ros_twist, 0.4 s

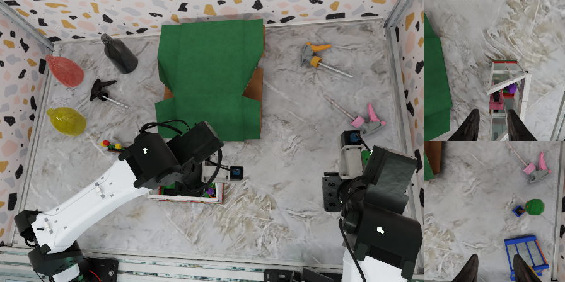R 241 -364 196, 42 1 -91, 5 -100 2, 41. L 250 -64 153, 2 -14 -99, -100 2 -2, 31. Camera 146 -210 844, 27 18 -95, 4 -98 -17

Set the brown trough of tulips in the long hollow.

right_twist: {linear: {x: 0.043, y: -0.070, z: -0.053}, angular: {x: -0.06, y: 0.20, z: 0.47}}
right_gripper: {position: 0.050}
left_twist: {linear: {x: 0.056, y: 0.064, z: 0.056}, angular: {x: -0.03, y: -0.04, z: 0.35}}
left_gripper: {position: 0.031}
